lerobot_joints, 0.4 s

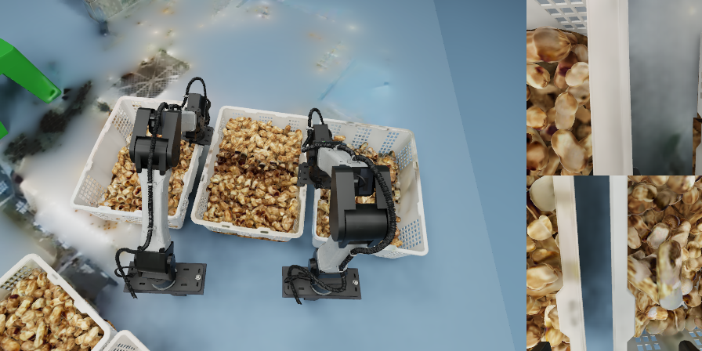R joints 4 92 49 -36 7 10, 295 -213 224, 19 -12 -97, -13 -99 9, 73. L joints -4 137 88 -18 -6 6, 513 194 135, 39 8 -92, -12 -98 -14, 16. Camera -162 -36 1075, 49 -1 -87, 3 -100 2
{"right_j1.pos": 3.5, "right_j2.pos": 92.3, "right_j3.pos": 49.1, "right_j4.pos": -36.3, "right_j5.pos": 7.3, "right_j6.pos": 9.8, "right_grip.pos": 77, "left_j1.pos": -3.9, "left_j2.pos": 136.9, "left_j3.pos": 87.9, "left_j4.pos": -18.1, "left_j5.pos": -6.3, "left_j6.pos": 5.9, "left_grip.pos": 17}

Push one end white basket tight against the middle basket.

{"right_j1.pos": 0.7, "right_j2.pos": 111.5, "right_j3.pos": 68.8, "right_j4.pos": -42.2, "right_j5.pos": 1.2, "right_j6.pos": 8.0, "right_grip.pos": 85, "left_j1.pos": -4.6, "left_j2.pos": 130.6, "left_j3.pos": 91.5, "left_j4.pos": -27.1, "left_j5.pos": -4.5, "left_j6.pos": 4.2, "left_grip.pos": 27}
